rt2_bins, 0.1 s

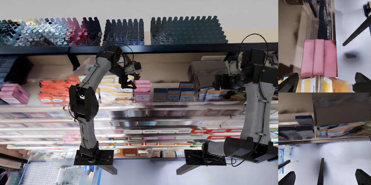R 267 -350 323, 46 -1 -89, -4 -100 -1, 92. L 374 78 214, -4 -67 -74, -100 -1 7, 92. Camera -163 34 941, 53 2 -84, 0 -100 -2

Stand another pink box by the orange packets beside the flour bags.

0 128 128 128 128 128 128 0 128 128 127 128 130 128 1
